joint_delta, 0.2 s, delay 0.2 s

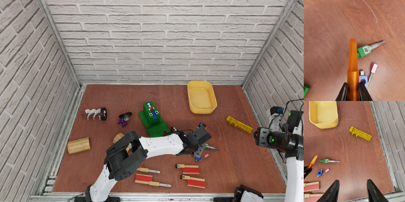R joints -24 50 70 -72 -8 -11, 204 -367 280, 60 -11 -79, -17 -98 1, 46. L joints -64 120 88 -25 -9 -27, 252 -154 76, 37 -41 -84, -58 -80 14, 17. Camera -131 70 901, 63 0 -77, 0 -100 0

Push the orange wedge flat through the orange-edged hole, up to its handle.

R500500500500500500499 L439390389591380257494
